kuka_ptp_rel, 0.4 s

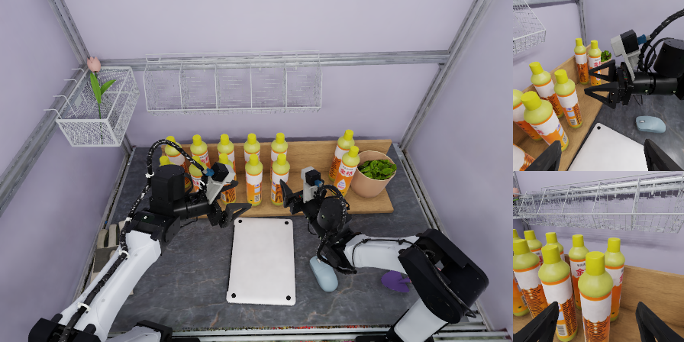R joints 36 95 39 58 12 1, 403 -57 227, 92 40 4, 40 -92 -2, 73. L joints -15 68 54 -11 46 19, 303 93 291, 42 -86 -29, -90 -44 1, 76. Camera -118 55 898, 64 -1 -77, -1 -100 0

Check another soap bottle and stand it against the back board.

R: PTP_REL {A1 -0.09, A2 -0.22, A3 0.05, A4 1.85, A5 0.49, A6 -0.01}
R: GRIP(73.4)
L: GRIP(76.2)
